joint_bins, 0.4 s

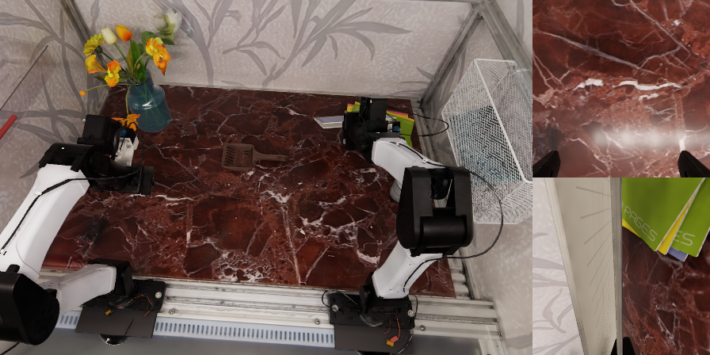R joints 5 99 63 -3 -1 86, 481 -255 144, 78 9 -61, -60 -12 -79, 2. L joints -1 62 54 -61 0 -2, 233 297 162, 37 -1 -93, 0 -100 1, 89. Camera -162 -43 860, 53 2 -85, 6 -100 2

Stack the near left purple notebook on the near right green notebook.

116 148 146 134 138 139 0 128 128 128 128 128 128 241
